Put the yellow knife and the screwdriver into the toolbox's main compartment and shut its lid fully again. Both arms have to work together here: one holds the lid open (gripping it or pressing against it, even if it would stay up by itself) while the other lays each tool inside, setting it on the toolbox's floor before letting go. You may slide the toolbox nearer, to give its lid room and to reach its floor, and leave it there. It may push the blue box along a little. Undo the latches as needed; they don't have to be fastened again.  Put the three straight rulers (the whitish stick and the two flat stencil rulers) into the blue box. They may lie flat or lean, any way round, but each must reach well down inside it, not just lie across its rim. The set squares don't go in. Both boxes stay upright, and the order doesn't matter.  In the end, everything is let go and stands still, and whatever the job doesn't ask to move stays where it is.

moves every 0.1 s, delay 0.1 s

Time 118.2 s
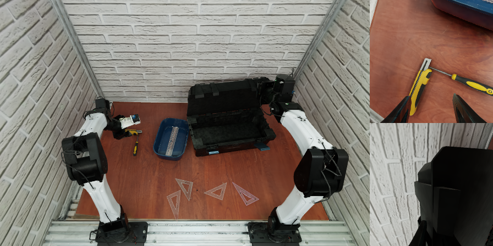C552 R591646418493534594505594467016 L431698391532587538533528410057

L487508513496507489500
L487509511496506489500
L490508506495506489500
L489507510496506489500
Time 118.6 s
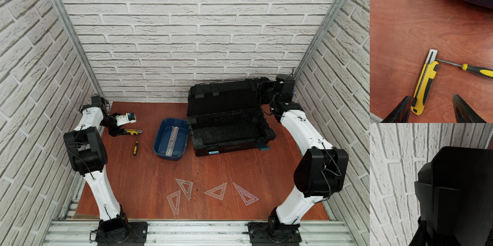C552 R591646418493534594505594467016 L425701397534588532526524406057

L493508505497503488500
L495508501497502488500
L497508501497502488500
L496506506498502488500
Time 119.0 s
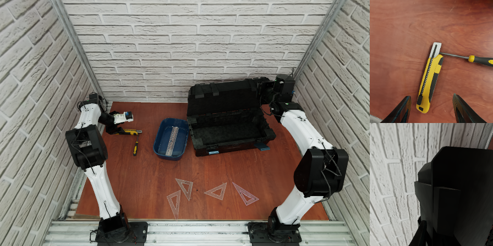C552 R591646418493534594505594467016 L421703400535590527521521405057

L496507506498501488500
L496507502498500488500
L497507501497500488500
L496507502498500488500
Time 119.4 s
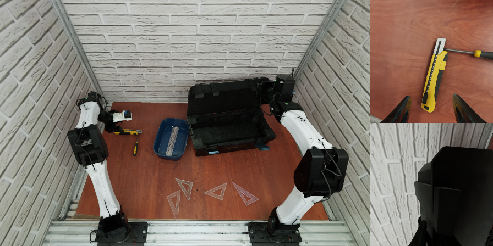C552 R591646418493534594505594467016 L419703402536590525518519404057

L497507503498499488500
L500507499498498488500
L502506498498498488500
L502505498499498488500
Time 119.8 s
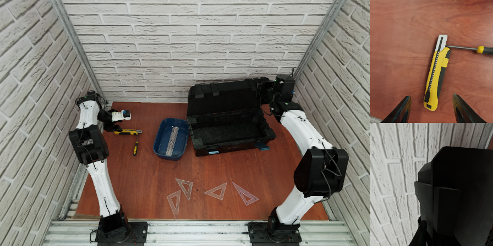C552 R591646418493534594505594467016 L417704403536590523517518403057

L502505500500498488500
L502505500500497488500
L502504500500498489500
L504501501501499491500
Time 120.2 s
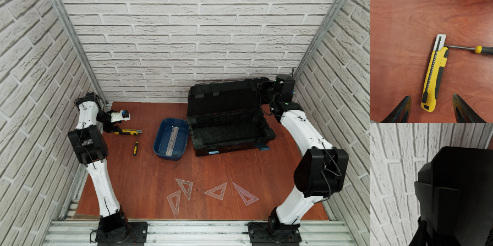C552 R591646418493534594505594467016 L416706402539589522519516403057

L507497503502500494500
L508495503502500496500
L506496502
L503497501
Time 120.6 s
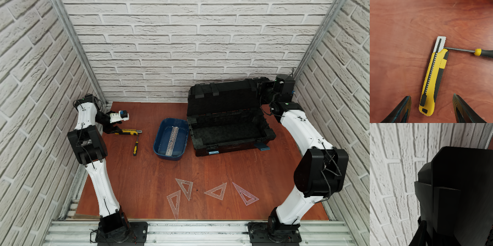C552 R591646418493534594505594467016 L417706402544587523521515403057

L501498501
hold
hold
hold
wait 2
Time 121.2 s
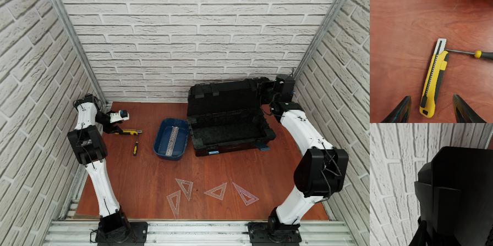C552 R591646418493534594505594467016 L417706403545586523521515403057

hold
hold
hold
L499498500
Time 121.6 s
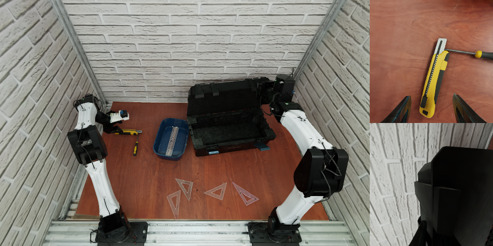C552 R591646418493534594505594467016 L417706403545586523521515403057

L499498500
L501506500
L502514499
L503521500
L503520503
L502515507504501502500
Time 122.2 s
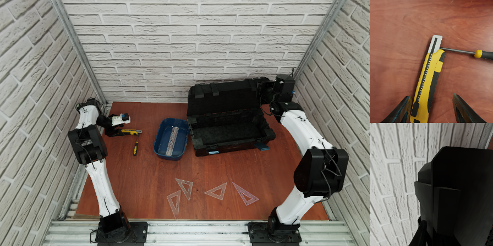C552 R591646418493534594505594467016 L418712401546586521522512403057

L501510507504501502500
L500507507504500502500
L500506506503500502500
L500507505
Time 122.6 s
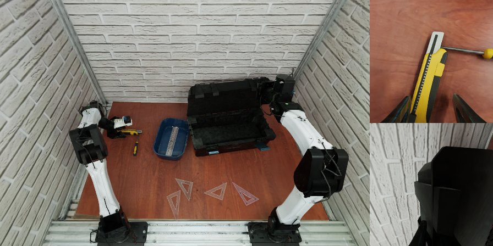C552 R591646418493534594505594467016 L419717402546586522521513403057

L501506505
L501507504
L501509503
L500508502
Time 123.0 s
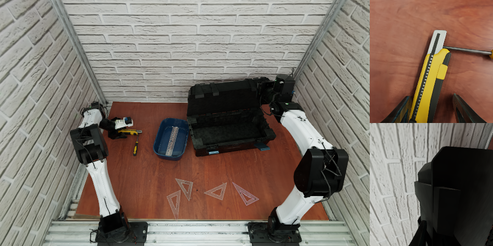C552 R591646418493534594505594467016 L419719403545586523521515403057

L500506502
L500506500
L500506500
L500505499
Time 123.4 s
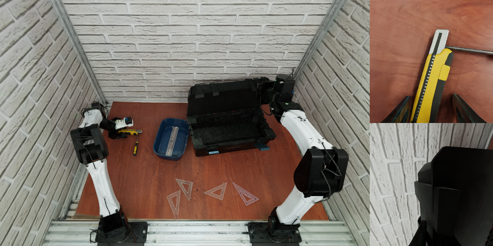C552 R591646418493534594505594467016 L419720403545586524521516404057

L500505500
L500505500
L500505500
L500505500
L500504500
L500504500
L500504500
L500504500
L500504500
L500504500
L500504499
L500504499
L500504499
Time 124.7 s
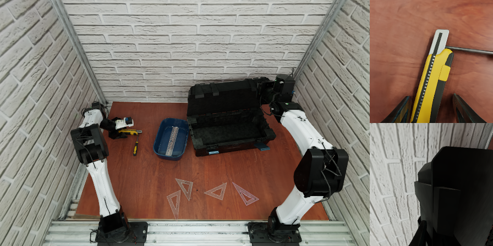C552 R591646418493534594505594467016 L419720403544586524521516404057

L500503501499500500460
L500502504499500500460
L500501503499500499462
L500500501500500499468
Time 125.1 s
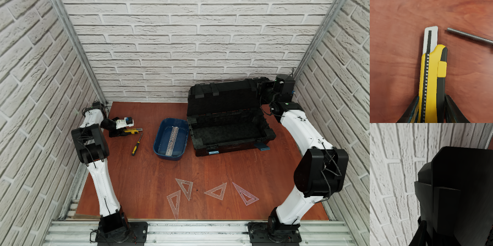C552 R591646418493534594505594467016 L419720404544587524520516403033

L500500499499500498469
L500500499499500498469
L500493499
L500485499
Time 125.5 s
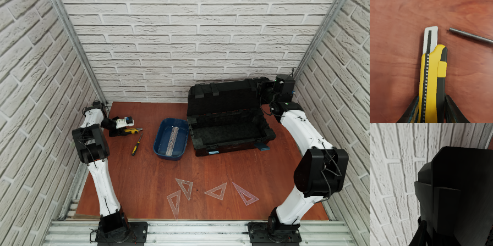C552 R591646418493534594505594467016 L419720405544587523520516403033

L500471499
L501456499
L498442497
L496435494
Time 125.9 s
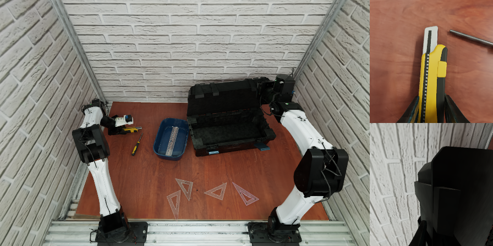C552 R591646418493534594505594467016 L419715405543588522520515403033

L492434488503500498490
L489436482505500498490
L491455481503500497490
L493459486504499497490
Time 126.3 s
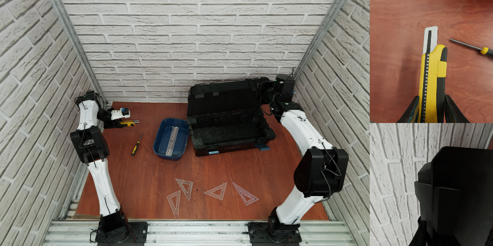C552 R591646418493534594505594467016 L417704405542588523519516403033

L498459493506500498490
L501459497508500498490
L501459498508500499490
L501459499508500499490
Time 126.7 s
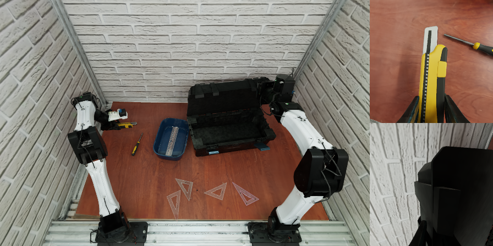C552 R591646418493534594505594467016 L415703403543588522520514403033

L503463499507500498490
L502473499506500498490
L501485500504500498490
L499496500
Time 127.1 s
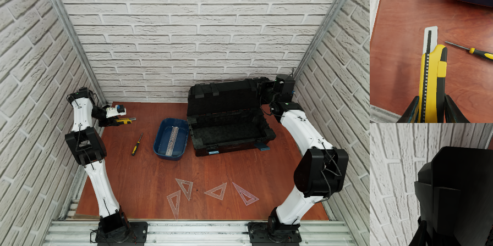C552 R591646418493534594505594467016 L416693402543586527520520404033

L500504500
L500506500
L500506500
L500506500
L500506500
L500506500
L500506500
L500506500
L500506500
L511503499
L522500498
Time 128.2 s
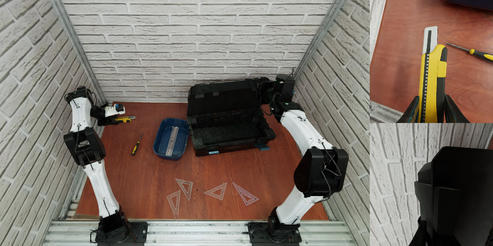C552 R591646418493534594505594467016 L416692402544585528520521404033

L534493497501500501490
L542475501506500503490
L546461505510500505490
L530461509511499505490
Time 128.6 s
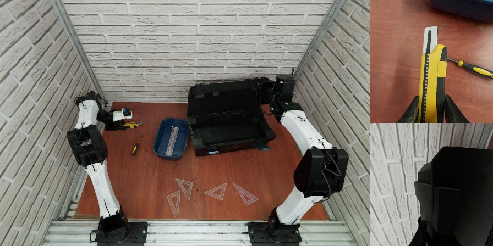C552 R591646418493534594505594467016 L426697398547586521519514403033

L526468507509497505490
L528478504506497504490
L534481500505497504490
L528479503506497504490
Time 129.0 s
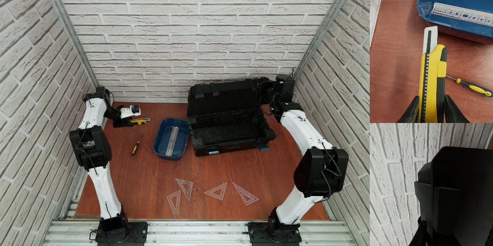C552 R591646418493534594505594467016 L437691398547585525518518403033

L531474504507498504490
L531472505508497504490
L535472503508496505490
L527475502507496504490
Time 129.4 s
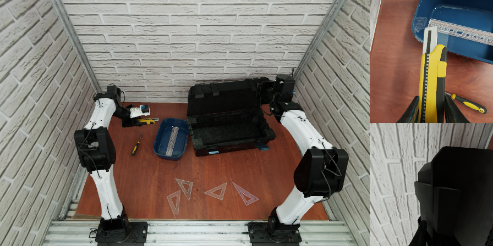C552 R591646418493534594505594467016 L449688397546585525517519403033

L529475503507497504490
L529475504507496504490
L534476503507496504490
L528477503507496503490
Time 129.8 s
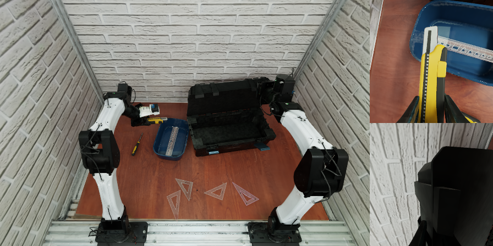C552 R591646418493534594505594467016 L460685396545586525516520403033

L531476503508496503490
L531476504508495503490
L535476504508495503490
L528477505508495502490
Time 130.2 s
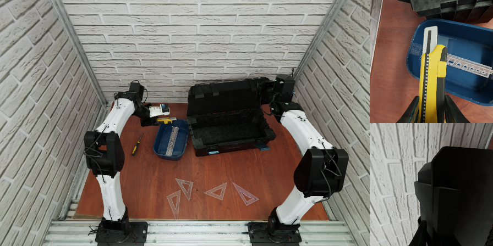C552 R591646418493534594505594467016 L472684394544586525515521403033

L530478505509495502490
L531478506509494502490
L536478505510494502490
L530478506510494501490
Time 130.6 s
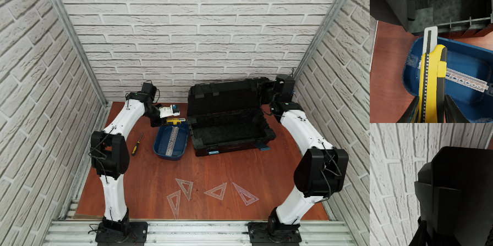C552 R591646418493534594505594467016 L484683392543587526515521403033

L531479506510494500490
L531480508509493500490
L537481508509493500490
L531481509509494500490
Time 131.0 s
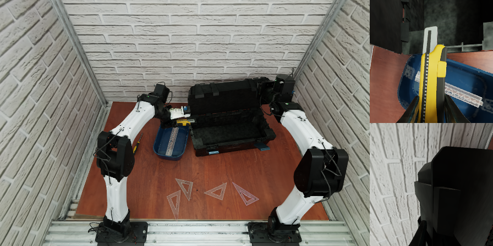C552 R591646418493534594505594467016 L495683390542587526515522404033

L534482511510494499490
L535485514510492499490
L541488515510492500490
L535489515509493500490
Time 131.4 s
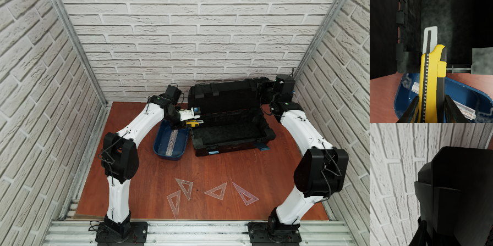C552 R591646418493534594505594467016 L506682388541587529516524404033

L537491514508493499490
L536491514508492499490
L542490515509492499490
L535490513508493499490
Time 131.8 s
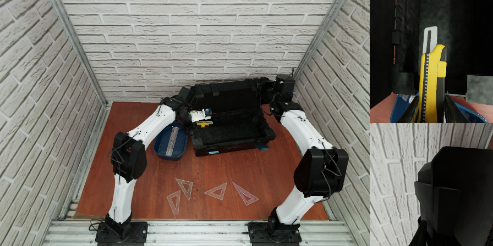C552 R591646418493534594505594467016 L518683387540586530518525405033

L536491511508494499490
L536491511507493499490
L541492512507492499490
L533493510507493499490
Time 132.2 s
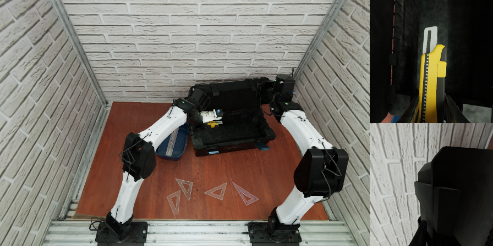C552 R591646418493534594505594467016 L530683387540586533519527406033

L525505511506494499490
L518516515505494500490
L515524523506494499490
L514527528507494499490
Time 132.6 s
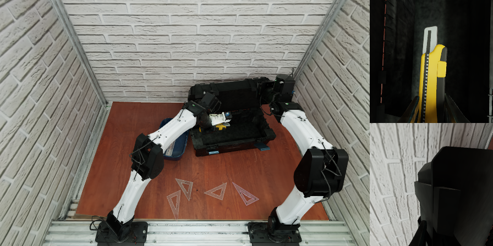C552 R591646418493534594505594467016 L538688386539586532519526405033

L513528530508494498490
L513528531509495497490
L511520528509495497490
L510524528508496497490
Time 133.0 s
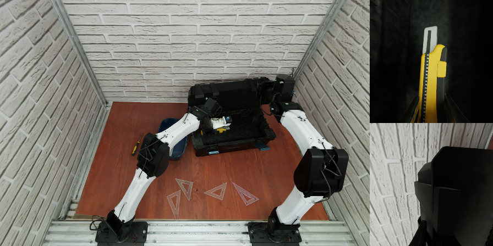C552 R591646418493534594505594467016 L541700390538587532520526406033

L511525527508496498490
L510524527508496498490
L509522527508496498490
L508514527509496497490
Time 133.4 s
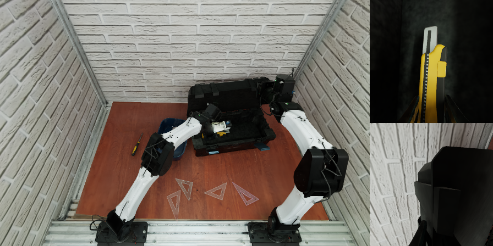C552 R591646418493534594505594467016 L543712392537587531520525405033

L509504528510496496490
L509497528510496496490
L509494527510496496490
L508495525510496496490
